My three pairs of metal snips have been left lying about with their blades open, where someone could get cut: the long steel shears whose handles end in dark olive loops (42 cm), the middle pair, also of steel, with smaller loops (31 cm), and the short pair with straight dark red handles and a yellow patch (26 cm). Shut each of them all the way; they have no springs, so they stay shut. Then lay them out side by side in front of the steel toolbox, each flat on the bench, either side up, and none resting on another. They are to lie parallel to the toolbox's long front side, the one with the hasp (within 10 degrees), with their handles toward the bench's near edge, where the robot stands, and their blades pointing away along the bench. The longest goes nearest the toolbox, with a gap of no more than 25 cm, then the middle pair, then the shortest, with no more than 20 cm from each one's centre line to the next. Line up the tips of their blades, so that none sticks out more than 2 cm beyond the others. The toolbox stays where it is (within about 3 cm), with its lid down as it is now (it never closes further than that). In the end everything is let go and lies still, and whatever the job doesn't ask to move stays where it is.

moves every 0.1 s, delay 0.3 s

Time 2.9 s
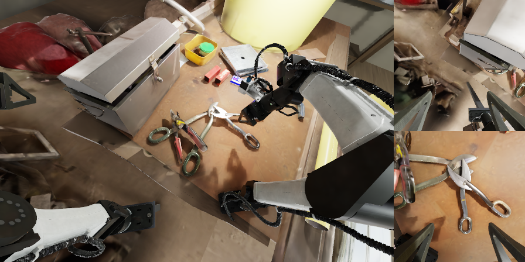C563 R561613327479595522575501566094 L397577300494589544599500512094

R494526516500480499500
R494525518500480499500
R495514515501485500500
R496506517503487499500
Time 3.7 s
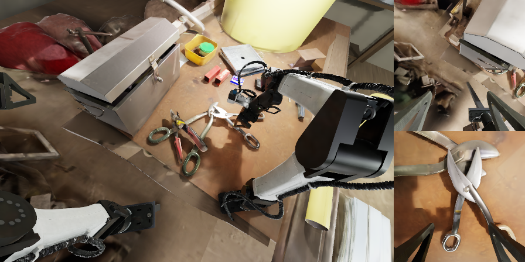C563 R560631334477597511552502585094 L397577300494589544599500512094

R498502509500492499500
R498502509501494499500
R498503508500494499500
R498504508500495499500
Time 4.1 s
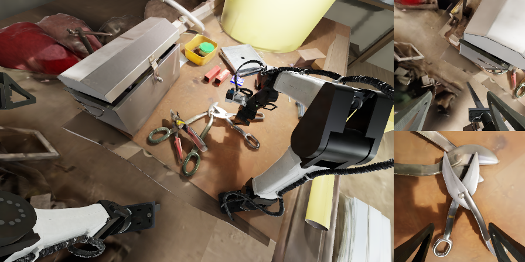C563 R559633339477597510545501589094 L397577300494589544599500512094

R499503508500495499500
R499501505500496499500
R499499504500497499500
R499498503500497499500
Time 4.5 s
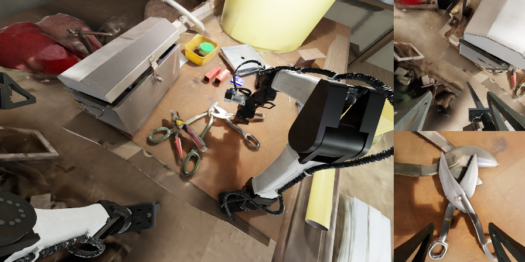C563 R559635340477597510542501591094 L397577300494589544599500512094

R499498503
R499498503
R499499502
hold
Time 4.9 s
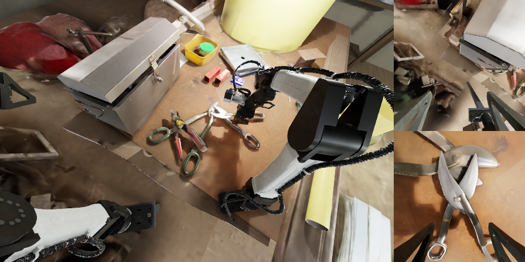C563 R559635341477597510541501591094 L397577300494589544599500512094

R500501497
R500500496
R500500496
R500500496
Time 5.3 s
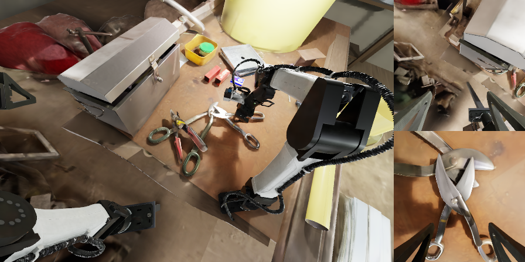C563 R559635343478597511539499592094 L397577300494589544599500512094

R500500496
R500500497
R500500498
hold
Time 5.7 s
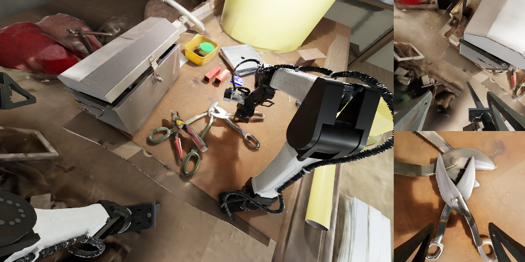C563 R559635342478597510539499592094 L397577300494589544599500512094

hold
hold
hold
R500506500
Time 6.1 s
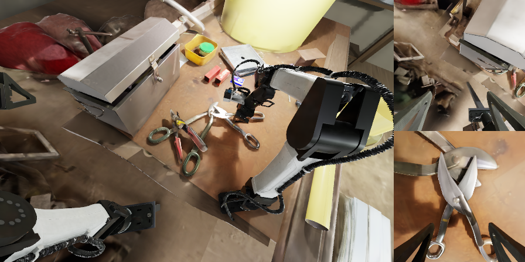C563 R559635342478597509539501592094 L397577300494589544599500512094

R500512501500499500500
R500518500
R500523499
R500519500
R500519500
R500518502503499500500
R500517501
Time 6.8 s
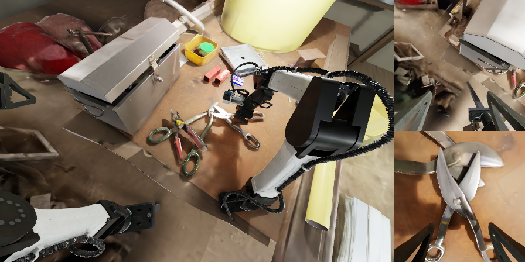C563 R559638341477597507539503592094 L397577300494589544599500512094

R500517500
R500517501
R500517500
R500517500
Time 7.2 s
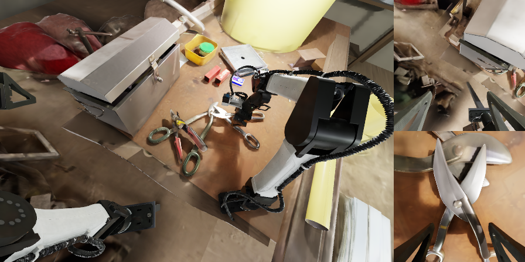C563 R559641341477597507538502592094 L397577300494589544599500512094

R500516500
R500513501
R500511500
R500509500502500500460
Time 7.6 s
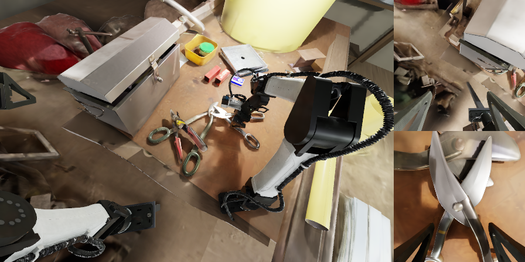C563 R559644340477597507538502593094 L397577300494589544599500512094

R500508499502500500460
R500508499501500500460
R500508499501500500460
R500506500501500500460
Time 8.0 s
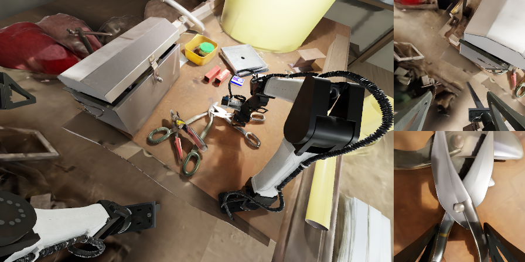C563 R559645341477597508538502593067 L397577300494589544599500512094

R500506499501500500460
R500506499501500500460
R500506499
R500506499
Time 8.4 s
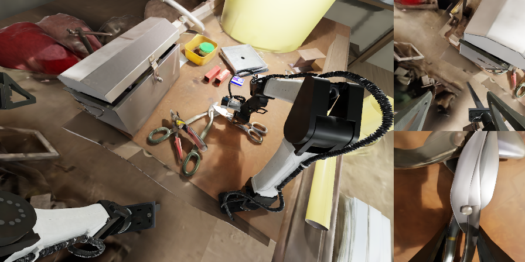C563 R559645341478597508538502592047 L397577300494589544599500512094

R500506499
R500506499
R500506499
R500506499
R500506499
R500506499
R500506499
R500506499
R500506499
R500506499
R500506499
R500504499501500500514
R500502499501500500508
R500502499501500500517
R500500500501500500508
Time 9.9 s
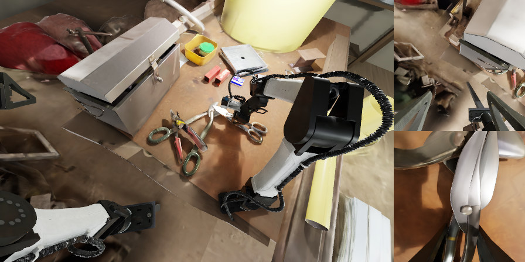C563 R559645341477597508538502592047 L397577300494589544599500512094

R500500500501500500506
hold
hold
hold
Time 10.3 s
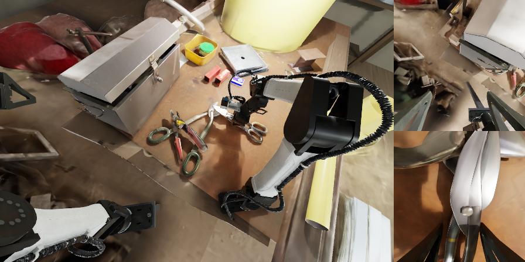C563 R559646340478597508538501592063 L397577300494589544599500512094

R506499499501502500513
R512500497501505500513
R520501493501509500506
R527501492501512500500
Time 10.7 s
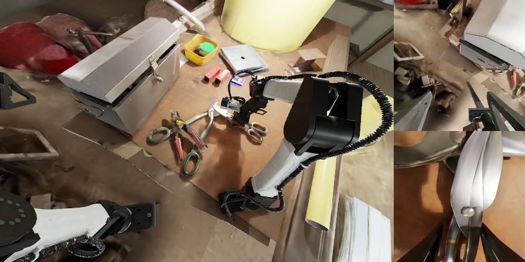C563 R559647340478597508538501592067 L397577300494589544599500512094

R527500492501513500500
R523501492500512500500
R514501493499509500500
R509501494498506499500
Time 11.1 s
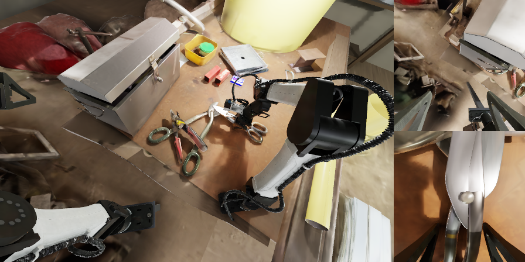C563 R563648339477597511543500590076 L397577300494589544599500512094

R506501495498505499500
R506501495498505499500
R506501495498504499460
R506501495498505499460
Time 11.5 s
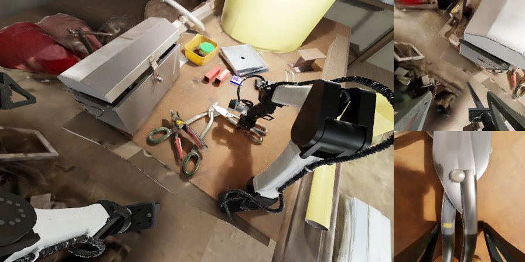C563 R567648338477597513548500588076 L397577300494589544599500512094

R504501495498504499460
R502501496498502499460
R502501496498502499460
R502500496498502499460
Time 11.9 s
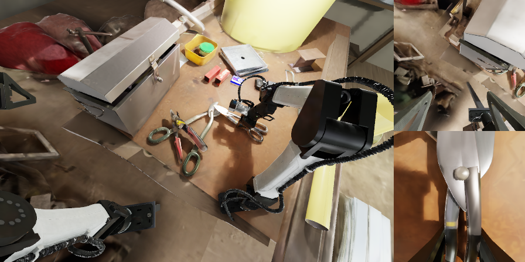C563 R568648338478597513550500587047 L397577300494589544599500512094

R501484496
R501467496
R501450496
R500434500
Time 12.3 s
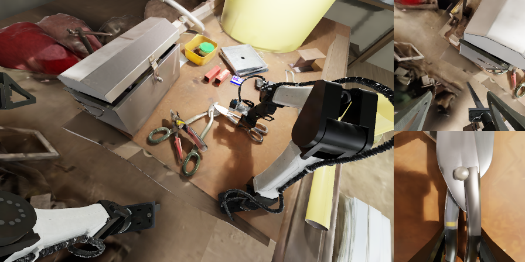C563 R568648338478597514551500586047 L397577300494589544599500512094

R499439508505498500490
R497450513508497501490
R495465511507497502490
R494473510506497503490
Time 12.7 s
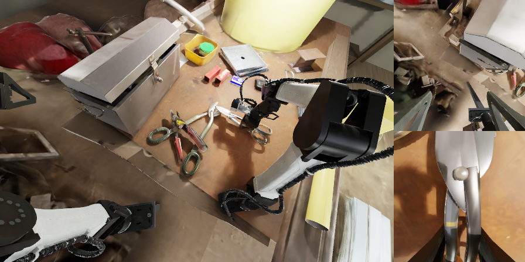C563 R569642333481598506553506584047 L397577300494589544599500512094

R495473513507497503490
R495473515509497502490
R495475515509497502490
R495480512508498502490
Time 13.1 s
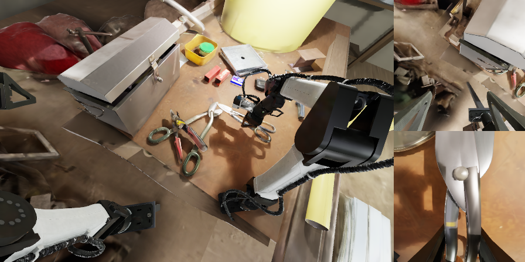C563 R569638333481598505554506584047 L397577300494589544599500512094

R494487508505498503490
R495495505503498503490
R496500502
R498501501
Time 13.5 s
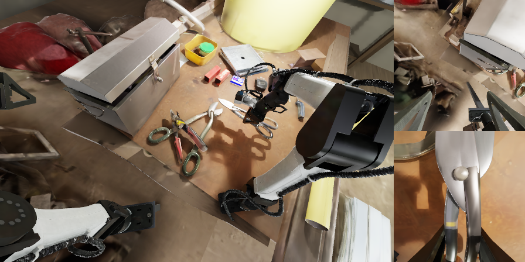C563 R570632336481598511553501585047 L397577300494589544599500512094

R499501501
hold
hold
hold
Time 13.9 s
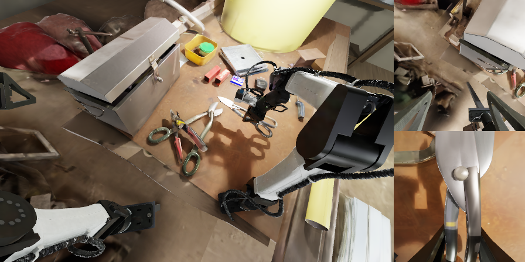C563 R568631336479597512552501585047 L397577300494589544599500512094

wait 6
R496502499499508499490
R491503497499515498490
R490503496499523498490
R490503494498528497490
R495503496499531496490
R499503499499533494490
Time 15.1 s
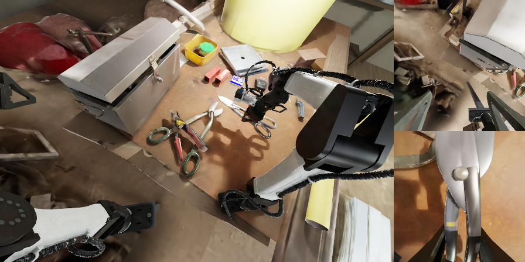C563 R567631336479597512557502582047 L397577300494589544599500512094

R500504500499534494490
R499504500499534494490
R499505499499534494490
R500505499500534494490
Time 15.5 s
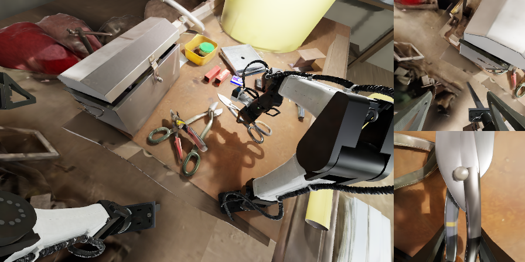C563 R562631333482598513575505566047 L397577300494589544599500512094

R501505500500535494490
R502504500500535494490
R502505501500535494490
R503506500500535494490
